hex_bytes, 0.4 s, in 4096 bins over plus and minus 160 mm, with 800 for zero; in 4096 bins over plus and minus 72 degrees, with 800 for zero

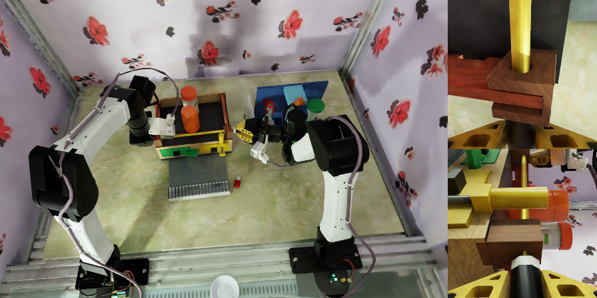R 39 725 518, -99 1 16, 0 -100 0, 19. L -264 718 482, -9 98 20, 12 21 -97, 18. Camera 841, -2 85 52, 100 2 0

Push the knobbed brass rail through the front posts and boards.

8027FF8087FF7FD7FFED7800800800800800800FFF
